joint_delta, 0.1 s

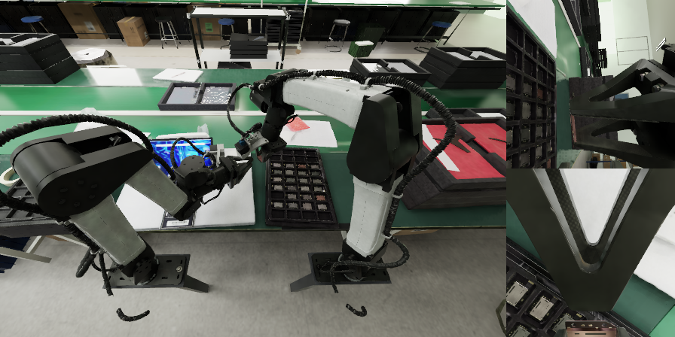R joints 32 114 101 -74 -12 -93, 313 -43 124, -7 21 -98, 82 57 6, 28. L joints -37 101 18 80 19 -84, 284 1 129, 57 -82 -4, -5 -9 99, 23. Camera -77 -1 558, 62 -2 -79, -2 -100 1

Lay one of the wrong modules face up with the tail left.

R500482511486489506496 L496507498523495496499
